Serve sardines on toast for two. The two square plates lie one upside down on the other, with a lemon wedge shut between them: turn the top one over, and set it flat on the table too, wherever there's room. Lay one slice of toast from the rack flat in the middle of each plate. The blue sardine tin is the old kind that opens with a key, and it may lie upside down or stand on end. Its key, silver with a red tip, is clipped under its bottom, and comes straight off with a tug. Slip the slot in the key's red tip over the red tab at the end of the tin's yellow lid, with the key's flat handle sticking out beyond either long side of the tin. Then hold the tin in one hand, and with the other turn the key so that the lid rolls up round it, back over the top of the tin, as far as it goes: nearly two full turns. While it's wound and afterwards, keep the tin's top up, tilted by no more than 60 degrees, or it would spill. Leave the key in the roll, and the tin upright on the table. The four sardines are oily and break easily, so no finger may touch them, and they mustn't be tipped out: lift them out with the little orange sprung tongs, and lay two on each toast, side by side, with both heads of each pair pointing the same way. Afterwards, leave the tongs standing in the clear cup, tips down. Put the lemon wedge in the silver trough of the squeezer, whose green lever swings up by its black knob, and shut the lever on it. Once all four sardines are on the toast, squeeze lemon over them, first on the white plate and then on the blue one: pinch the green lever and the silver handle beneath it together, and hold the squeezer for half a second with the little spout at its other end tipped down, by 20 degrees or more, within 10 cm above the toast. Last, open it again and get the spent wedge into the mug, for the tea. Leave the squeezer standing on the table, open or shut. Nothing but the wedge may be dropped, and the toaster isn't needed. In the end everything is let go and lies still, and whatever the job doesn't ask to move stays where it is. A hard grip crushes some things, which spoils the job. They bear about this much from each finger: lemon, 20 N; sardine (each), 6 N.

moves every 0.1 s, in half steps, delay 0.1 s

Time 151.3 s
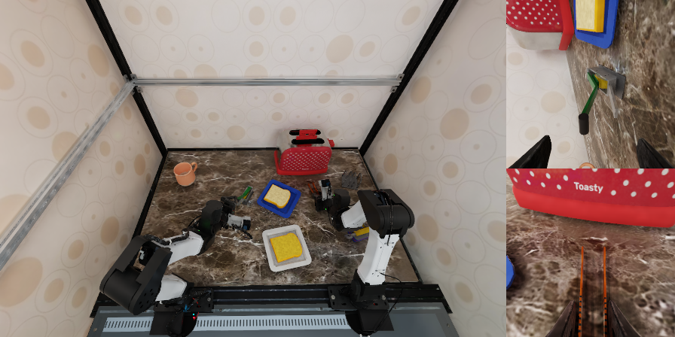C550 R576716394475548584596501528030 L479697365539546580478589459077

R498496522481500492500
R498506512483500495500
R497514504485500495500
R496514499489500496500
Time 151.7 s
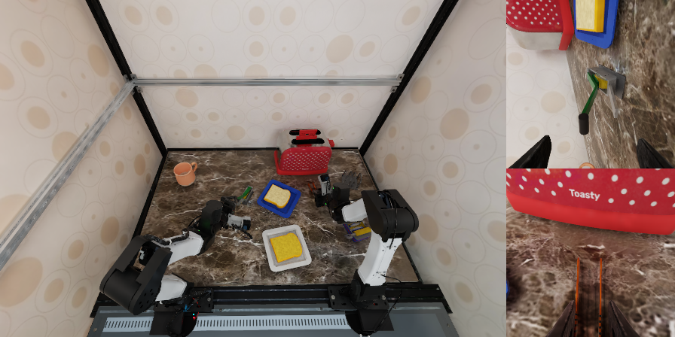C550 R577716396477554581596501527030 L479697365539546580478589459077

R495508503492500497500
R495500507
R497498508
R497498508
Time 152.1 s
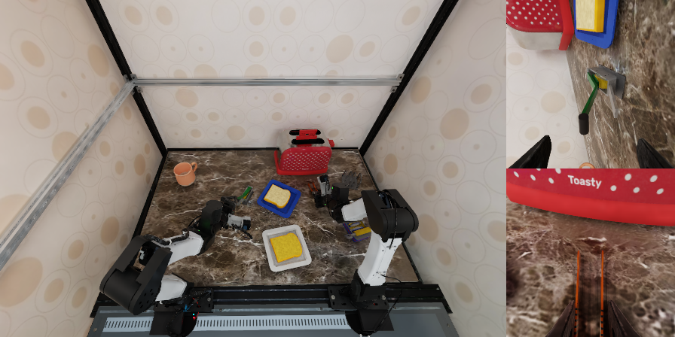C550 R576717396477556579596501527030 L479697365539546580478589459077

R497498508
R497496508
R497496506
hold
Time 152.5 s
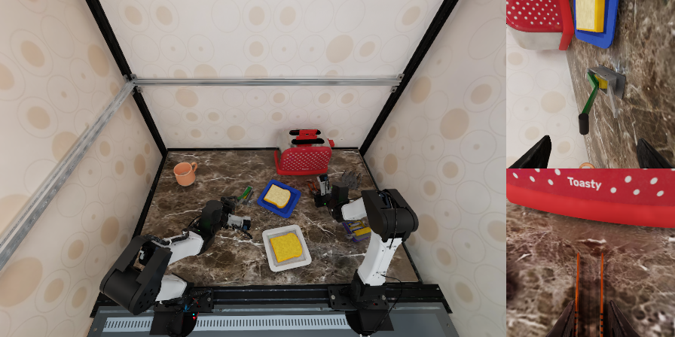C550 R576717397477557579596501527030 L479697365539546580478589459077

hold
hold
hold
R500496502
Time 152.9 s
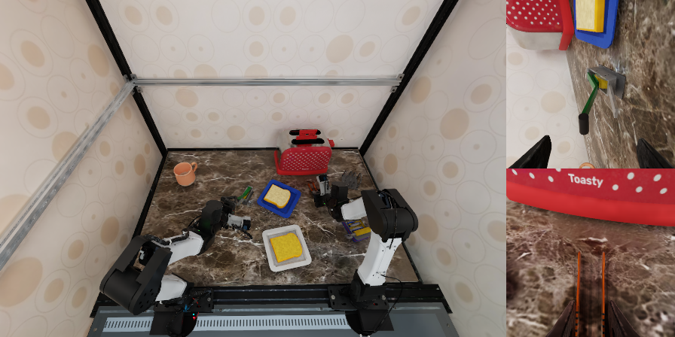C550 R576717396477558578596501527030 L479697365539546580478589459077

R499496504
R500496502
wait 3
R500500500500500500494
R498500500500500500494
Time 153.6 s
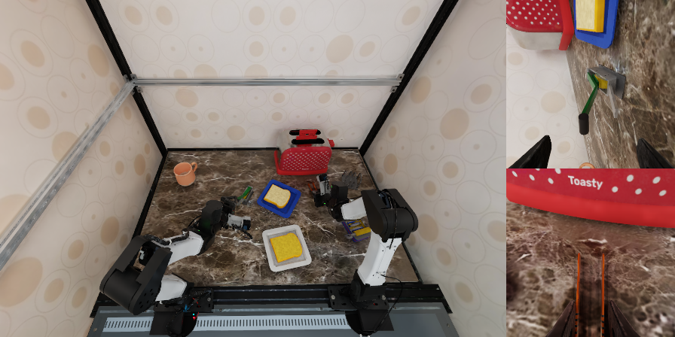C550 R576717397477557579596501527029 L479697365539546580478589459077

hold
hold
hold
hold
